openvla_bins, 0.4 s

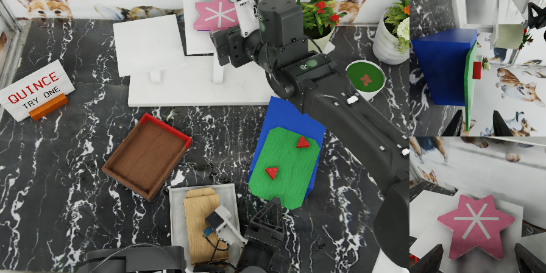R 58 -217 753, -40 -53 75, 89 -43 17, 87. L 138 140 755, 39 -81 44, -3 -49 -87, 35. Camera 836, -1 -44 -90

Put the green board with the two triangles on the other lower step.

153 158 110 129 140 107 247 132 121 131 127 128 126 98
